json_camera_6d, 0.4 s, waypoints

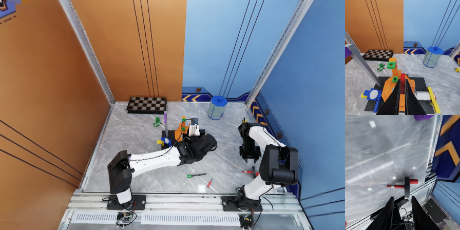R 453 266 830, 33 82 47, 88 -9 -47, 34. L 97 66 755, -2 -58 82, 100 -2 1, 9. Camera 897, -1 -64 -77
{"right": {"position": [0.453, 0.266, 0.830], "rotation": [0.340, -0.571, 0.747, 0.880, -0.086, -0.467], "gripper": 0.034}, "left": {"position": [0.097, 0.066, 0.755], "rotation": [-0.012, -0.818, -0.576, 1.000, -0.024, 0.012], "gripper": 0.009}}

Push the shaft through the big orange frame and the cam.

{"right": {"position": [0.459, 0.268, 0.825], "rotation": [0.342, -0.559, 0.755, 0.868, -0.121, -0.482], "gripper": 0.034}, "left": {"position": [0.097, 0.066, 0.755], "rotation": [-0.013, -0.818, -0.576, 1.000, -0.024, 0.012], "gripper": 0.000}}
